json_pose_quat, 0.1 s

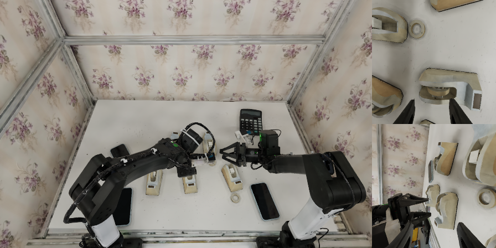R 323 -110 118, 23 93 -28, 13 -31 -94, 57. L 279 28 93, 27 -27 -92, -96 -13 -24, 44. Camera -135 59 870, 64 -2 -77, -1 -100 1
{"right": {"position": [0.323, -0.110, 0.118], "rotation": [0.587, -0.799, 0.016, -0.132], "gripper": 0.057}, "left": {"position": [0.279, 0.028, 0.093], "rotation": [0.009, 0.728, -0.658, 0.194], "gripper": 0.044}}

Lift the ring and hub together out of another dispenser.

{"right": {"position": [0.320, -0.118, 0.157], "rotation": [0.669, -0.710, 0.139, -0.170], "gripper": 0.058}, "left": {"position": [0.279, 0.027, 0.093], "rotation": [0.009, 0.727, -0.658, 0.194]}}
